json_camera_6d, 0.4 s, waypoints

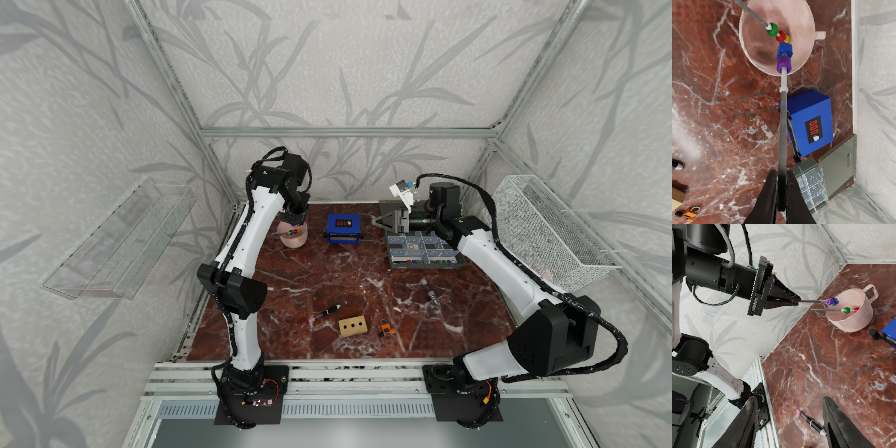R 119 -8 626, -95 1 30, 30 -5 95, 43. L -111 -25 713, 11 29 95, 27 -93 25, 6. Camera 798, -1 -63 -77
{"right": {"position": [0.119, -0.008, 0.626], "rotation": [-0.027, -0.999, -0.044, 0.295, -0.050, 0.954], "gripper": 0.043}, "left": {"position": [-0.111, -0.025, 0.713], "rotation": [-0.957, -0.228, 0.179, 0.269, -0.929, 0.254], "gripper": 0.006}}

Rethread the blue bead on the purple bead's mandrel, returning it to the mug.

{"right": {"position": [0.119, -0.008, 0.626], "rotation": [-0.028, -0.998, -0.047, 0.296, -0.053, 0.954], "gripper": 0.044}, "left": {"position": [-0.128, -0.010, 0.762], "rotation": [-0.951, -0.162, 0.263, 0.247, -0.910, 0.332], "gripper": 0.000}}
